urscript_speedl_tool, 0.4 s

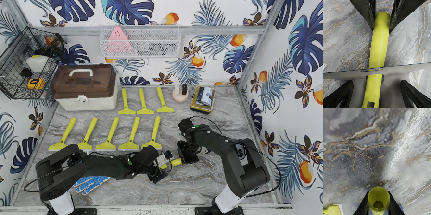R 105 860 364, -20 98 -5, 27 0 -96, 27. L 7 867 331, 60 76 27, 41 0 -91, 77. Camera 883, 0 78 63, 100 0 0

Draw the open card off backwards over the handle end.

speedl(in_tool([-0.010, 0.001, 0.000, 0.01, 0.00, 0.00]), a=5) # right
rq_move(255) # right
speedl(in_tool([0.007, 0.000, -0.004, -0.12, 0.15, 0.13]), a=5) # left
rq_move(38) # left
